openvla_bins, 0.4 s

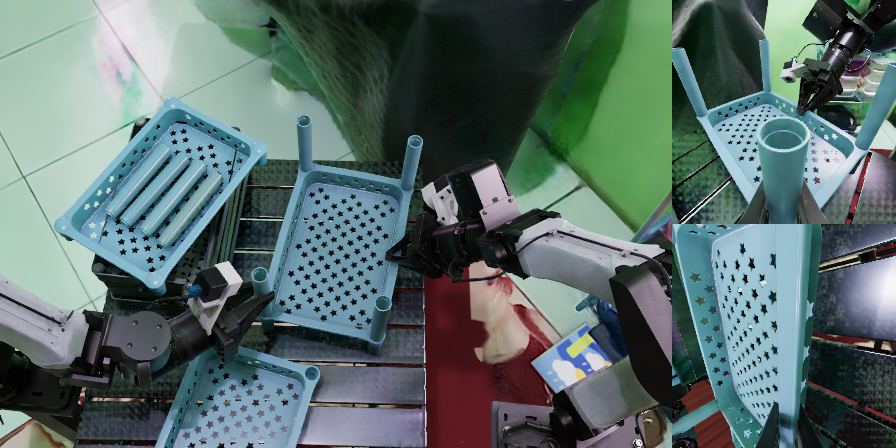R 88 48 1020, -70 19 69, 68 47 56, 11. L -99 91 918, 79 -45 42, 60 71 -37, 19. Camera 988, 0 -47 -88

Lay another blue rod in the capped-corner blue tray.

128 127 128 129 127 129 0 128 126 125 128 131 125 0
